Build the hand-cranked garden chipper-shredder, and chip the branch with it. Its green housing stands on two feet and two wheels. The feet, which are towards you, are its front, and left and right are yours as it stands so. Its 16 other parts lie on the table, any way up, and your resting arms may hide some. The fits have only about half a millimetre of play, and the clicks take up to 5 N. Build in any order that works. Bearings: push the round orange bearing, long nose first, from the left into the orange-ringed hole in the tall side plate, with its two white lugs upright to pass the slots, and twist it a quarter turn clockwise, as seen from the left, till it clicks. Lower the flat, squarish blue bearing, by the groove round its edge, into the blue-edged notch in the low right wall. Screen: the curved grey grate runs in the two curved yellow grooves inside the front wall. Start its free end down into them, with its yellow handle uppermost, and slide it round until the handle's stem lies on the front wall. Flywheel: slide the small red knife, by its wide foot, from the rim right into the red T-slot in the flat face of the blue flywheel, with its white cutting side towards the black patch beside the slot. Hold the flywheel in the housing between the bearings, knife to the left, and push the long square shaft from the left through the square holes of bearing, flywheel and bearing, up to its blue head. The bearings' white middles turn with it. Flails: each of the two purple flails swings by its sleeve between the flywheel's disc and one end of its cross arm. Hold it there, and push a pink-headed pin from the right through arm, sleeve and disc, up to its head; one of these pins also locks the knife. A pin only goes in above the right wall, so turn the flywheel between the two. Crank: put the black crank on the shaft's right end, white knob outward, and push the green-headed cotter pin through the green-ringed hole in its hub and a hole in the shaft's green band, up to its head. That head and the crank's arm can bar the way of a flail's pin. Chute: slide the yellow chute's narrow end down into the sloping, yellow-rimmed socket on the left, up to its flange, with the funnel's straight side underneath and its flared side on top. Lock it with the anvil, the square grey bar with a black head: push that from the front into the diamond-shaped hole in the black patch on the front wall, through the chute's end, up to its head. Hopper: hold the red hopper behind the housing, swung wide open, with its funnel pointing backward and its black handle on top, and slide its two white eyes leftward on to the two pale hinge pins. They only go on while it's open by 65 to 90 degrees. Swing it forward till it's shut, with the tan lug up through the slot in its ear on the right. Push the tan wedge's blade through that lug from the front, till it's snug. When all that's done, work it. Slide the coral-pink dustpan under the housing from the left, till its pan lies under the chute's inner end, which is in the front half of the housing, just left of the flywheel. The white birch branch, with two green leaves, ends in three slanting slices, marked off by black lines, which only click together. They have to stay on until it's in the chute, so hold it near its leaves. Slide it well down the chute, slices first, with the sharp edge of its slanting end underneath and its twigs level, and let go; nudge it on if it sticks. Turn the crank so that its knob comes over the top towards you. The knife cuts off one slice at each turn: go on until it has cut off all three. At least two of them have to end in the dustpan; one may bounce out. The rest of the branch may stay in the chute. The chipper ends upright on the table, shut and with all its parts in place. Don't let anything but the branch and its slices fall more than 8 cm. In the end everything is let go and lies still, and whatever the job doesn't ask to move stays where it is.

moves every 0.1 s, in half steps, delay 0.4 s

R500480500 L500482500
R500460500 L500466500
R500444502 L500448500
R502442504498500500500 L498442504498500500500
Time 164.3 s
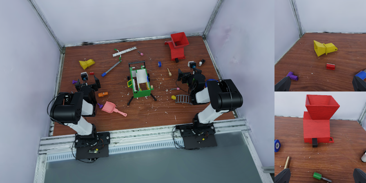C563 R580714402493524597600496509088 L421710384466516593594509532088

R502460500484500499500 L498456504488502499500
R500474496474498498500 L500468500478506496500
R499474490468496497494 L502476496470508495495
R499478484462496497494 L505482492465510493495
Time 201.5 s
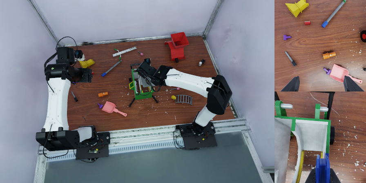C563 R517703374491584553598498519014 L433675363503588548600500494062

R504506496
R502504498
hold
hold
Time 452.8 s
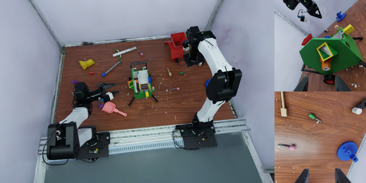C563 R586695392520597512593477530035 L474693357591508541522575438037

R566546486461464486500
R572552484457460486505
R572558480453458486500
R564560478451456490500
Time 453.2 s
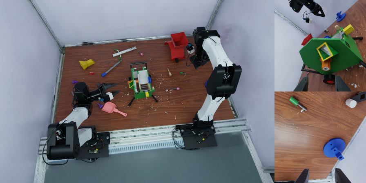C563 R596699392526596504587475543035 L474693357591508541522575438037

R556562475451454490500
R551566472451456491500
R545566472452458494500
R534556477458466496500
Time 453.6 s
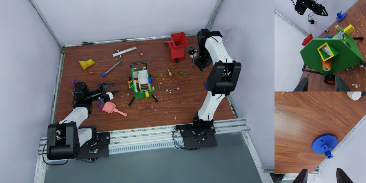C563 R606703392533594495577476559039 L474693357591508541522576438037

R528550476462470499500
R524546476466474499500
R520546474466478499500
R520546474470484499500
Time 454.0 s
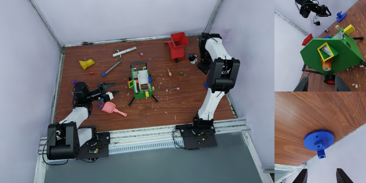C563 R613710390541590486561485578039 L474693357591508541522576438037

R518546474474490502500
R516546473478492502500
R516546473480494502500
R514544473480494502500
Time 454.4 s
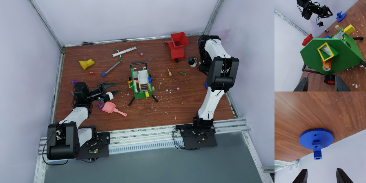C563 R616712390544588483553490584039 L474693357591508541522576438037

R510538475482496502500
R508532477482498502500
R506528476484498503500
R506528476482498502500
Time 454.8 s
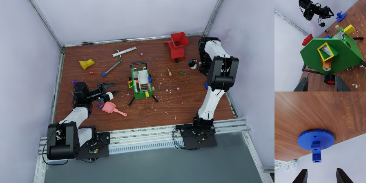C563 R617715389545588482551491586039 L474693357591508541522576438037

R506528476482498502500
R506528474482498502500
R506524476484498503500
R504516482488498503500
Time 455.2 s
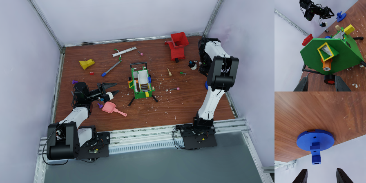C563 R618715389545588483550491586039 L474693357591508541522576438037

R501504490494498501500
R499500494
R498500496
R498498496
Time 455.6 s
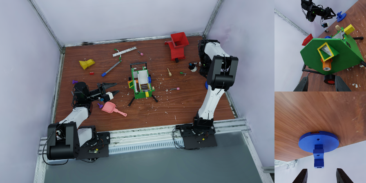C563 R619719387545587478550497587039 L474693357591508541522576438037

hold
hold
hold
hold
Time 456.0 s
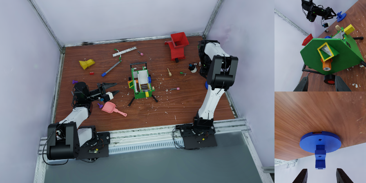C563 R619719386544586477549498587039 L474693357591508541522576438037

hold
R504514496
R511526493
R512528495502500502500
R516524503
R515520511508500501500
R513520511506500501500
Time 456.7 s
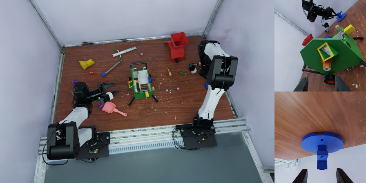C563 R619721384544586474549501587039 L474693357591508541522576438037

R509514511506500499500
R509514511
R509518507
R512520505
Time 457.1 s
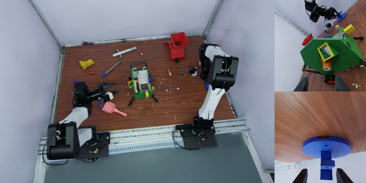C563 R621724382543586474550502587039 L474693357591508542522576438037

R514520505
R511514509
R507508511
R505506511
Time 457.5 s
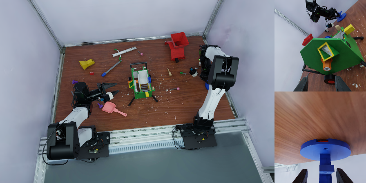C563 R621726382543586474550501587039 L474693357591508542522576438037

R505506509
R503506508
R503506508
R503506506
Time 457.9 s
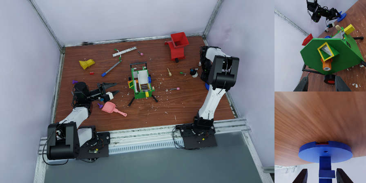C563 R622727382544586475550500587039 L474693357591508542522576438037

R504504504
R502502502
hold
R500500500500500500461
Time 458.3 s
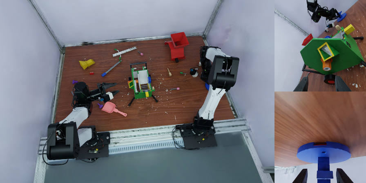C563 R622728383544586476549499587039 L474693357591508542522576438037

R500500500500500500461
R500500500500500500482
R500500500500500502482
R500500500500500502482
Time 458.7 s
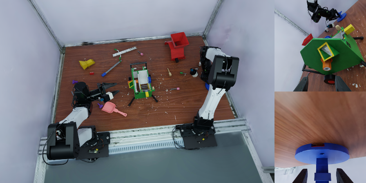C563 R623728383544586476549499587019 L474693357591508542522576438037

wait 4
R498478500
R498456500
R498450500503500508490
R496448502507498513490
R488444497514496525490
R480432496521492536490
R470422499528490545490
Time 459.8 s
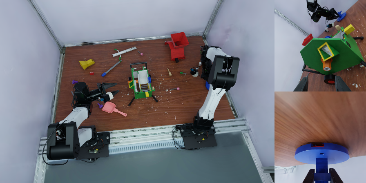C563 R623726383543587475550500587019 L474693357591508542522576438037

R460422500530490547490
R448428499528488551490
R438434498527486553490
R430434494527486553490
